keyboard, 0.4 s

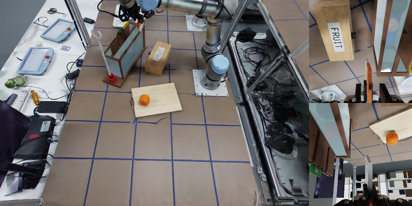R -60 649 962, -33 52 -79, 92 0 -38, 7. L -82 604 910, 19 86 48, -93 0 38, 30. Camera 1017, 3 87 49, 100 -4 0

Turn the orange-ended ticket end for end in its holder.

R> x7 L> d1 f4 w2 x29
